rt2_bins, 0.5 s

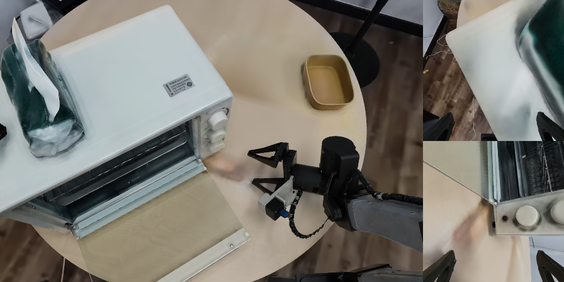R 270 -128 74, 35 87 -36, 45 18 88, 92. L 271 356 306, 46 1 -89, 2 -100 0, 93. Camera 58 -3 730, 40 -4 -92, -5 -100 2

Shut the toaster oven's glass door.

0 104 146 126 127 103 155 1 128 128 128 128 128 128 0
